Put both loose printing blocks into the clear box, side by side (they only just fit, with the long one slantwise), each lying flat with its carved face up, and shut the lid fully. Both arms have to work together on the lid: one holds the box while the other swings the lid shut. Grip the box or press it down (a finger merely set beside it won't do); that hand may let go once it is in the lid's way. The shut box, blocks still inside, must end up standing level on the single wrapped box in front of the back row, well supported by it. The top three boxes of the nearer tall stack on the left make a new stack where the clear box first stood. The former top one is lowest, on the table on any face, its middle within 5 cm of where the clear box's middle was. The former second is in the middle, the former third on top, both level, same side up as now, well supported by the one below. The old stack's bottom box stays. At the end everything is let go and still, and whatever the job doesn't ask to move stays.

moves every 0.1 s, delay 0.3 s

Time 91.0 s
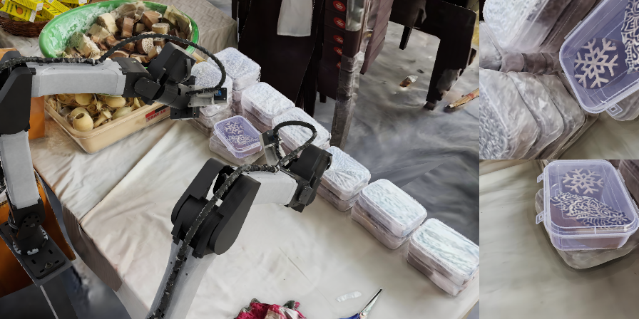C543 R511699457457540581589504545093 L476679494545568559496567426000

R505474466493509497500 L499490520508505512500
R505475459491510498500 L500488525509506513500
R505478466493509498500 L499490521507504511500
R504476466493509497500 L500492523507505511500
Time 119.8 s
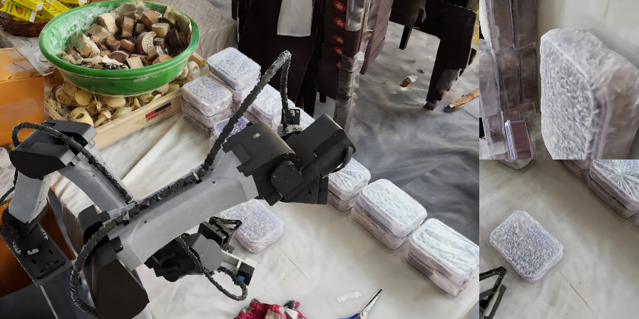C543 R520649397507571570600500491093 L497709415561538569474593472066

L494493503
L496494502
L498496500
hold
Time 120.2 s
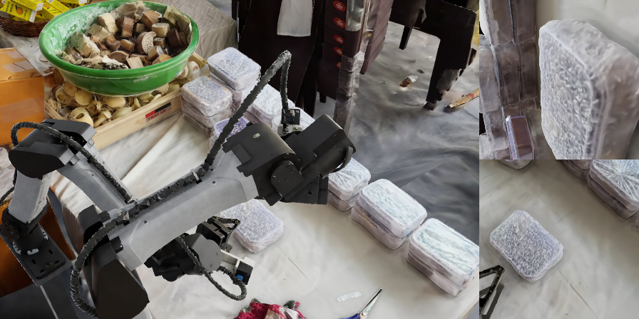C543 R520649397507571570600500491093 L496709416560537570474593473066

hold
hold
hold
L499492506500500500494
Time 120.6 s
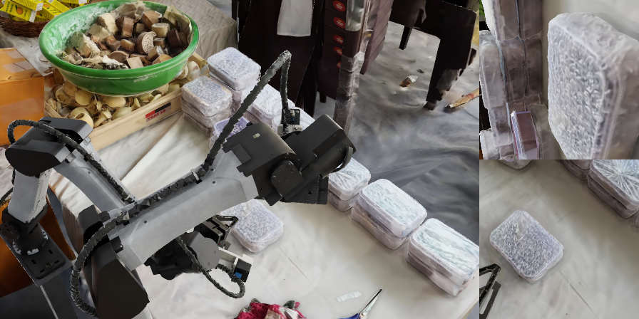C543 R520649397507571570600500491093 L495707416560536571475593474066

L498483512500500500494
L495468526500500501488
L494458537500500502488
L494463544499500504488
L494474543499502506488
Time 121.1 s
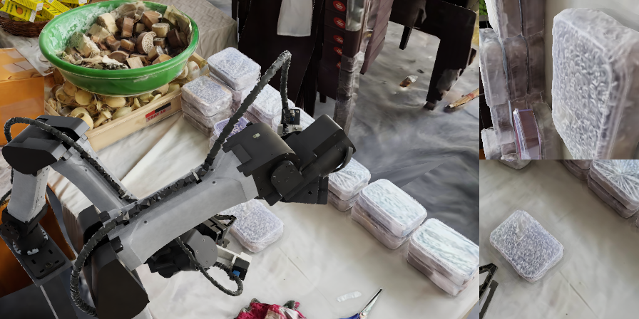C543 R520649397507571570600500491093 L494705417560536571475593474059

L494487538499503508488
L496499525499504509488
L497501526498504509488
L497501529497504509488
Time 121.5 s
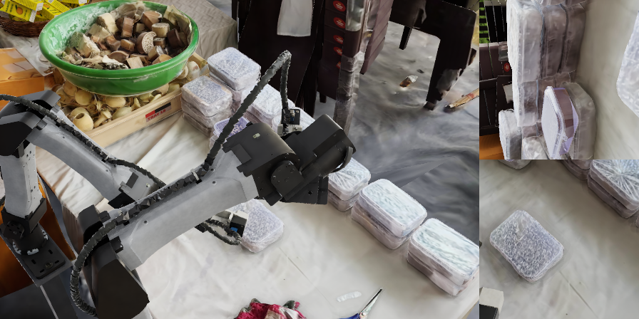C543 R520649397507571570600500491093 L491690433557536574478593471038

L495499538497503509488
L497499530497503507488
L497500528497504507489
L497501529496505507492
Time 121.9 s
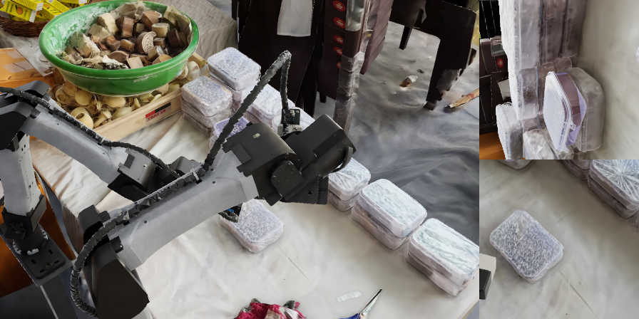C543 R520649397507571570600500491093 L488688444554541574473591469020

L496500536496504507494
L497499530497504506495
L499498528497505506500
L500496529496505506500
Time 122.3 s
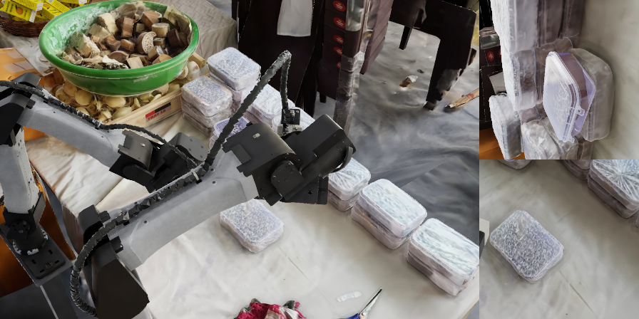C543 R520649397507571570600500491093 L485687455550546573469589465002

L500493536496504505500
L502489530497504503500
L504488529497505503500
L503489530496505504500
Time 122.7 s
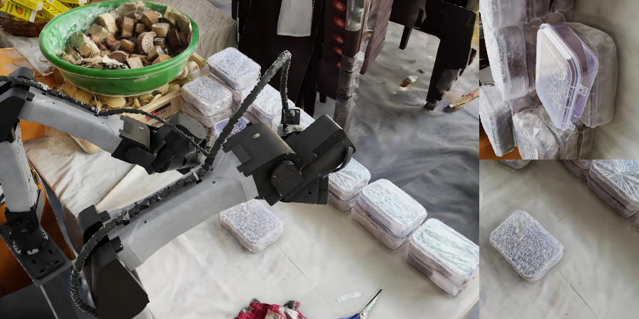C543 R520649397507571570600500491093 L481688467545552572463585462000

L502489537496505504500
L502492531497504503500
L502498530497505505500
L503502531496505506500
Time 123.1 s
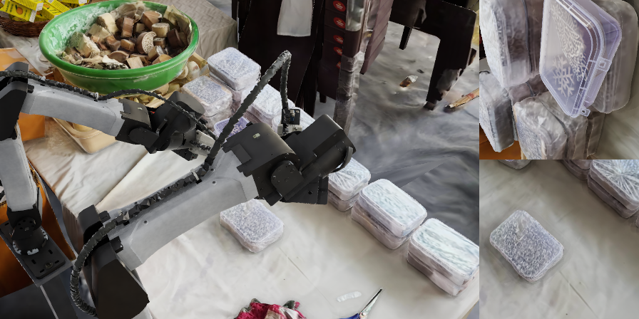C543 R520649397507571570600500491093 L479684478543555572462583459000

L504501537495505507500
L503503532496504506500
L504505531496505506500
L505508532495505506500
